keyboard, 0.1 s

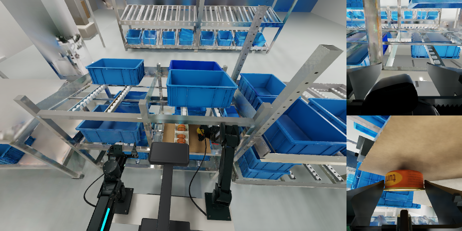R 252 953 621, -32 66 68, -85 12 -51, 69. L -267 692 371, 8 9 99, -100 1 8, 84. Camera 951, 0 76 65, 100 0 0

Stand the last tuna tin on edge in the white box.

R> a4 r5 s1 i1 q2 l3 x23
